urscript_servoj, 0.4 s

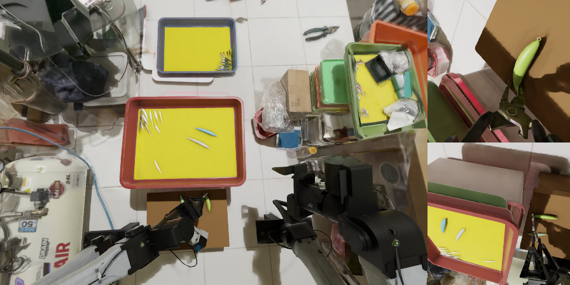R joints 7 58 64 -78 -23 96, 178 -222 402, 23 42 -88, -96 -1 -26, 92. L joints -72 78 31 -7 -7 76, 117 13 234, 30 -52 -80, -46 66 -60, 64. Camera 218 -35 912, 17 -4 -98, -5 -100 3
servoj([0.1252, 1.0110, 1.1234, -1.3685, -0.4035, 1.6841]) # right
rq_move(1) # right
servoj([-1.2605, 1.3655, 0.5420, -0.1178, -0.1285, 1.3226]) # left
rq_move(77) # left

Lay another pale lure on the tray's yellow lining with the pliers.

servoj([-1.2676, 1.3667, 0.5340, -0.1114, -0.1279, 1.3158]) # left
rq_move(80) # left
